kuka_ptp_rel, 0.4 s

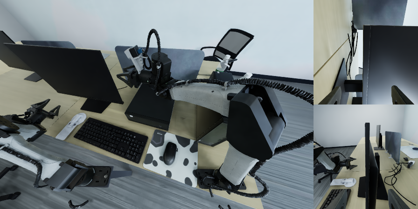R joints 39 113 85 32 -38 7, 379 132 316, 22 97 6, 97 -21 -8, 55. L joints 63 143 78 71 74 -98, 377 687 92, 98 -21 3, -2 4 100, 67. Camera 24 -37 543, 60 3 -80, 2 -100 -3

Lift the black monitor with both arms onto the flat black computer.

R: PTP_REL {A1 1.93, A2 3.95, A3 6.53, A4 -2.92, A5 1.73, A6 -0.58}
R: GRIP(50.3)
L: PTP_REL {A1 -2.18, A2 2.60, A3 1.84, A4 -0.22, A5 -2.09, A6 1.44}
L: GRIP(0.0)
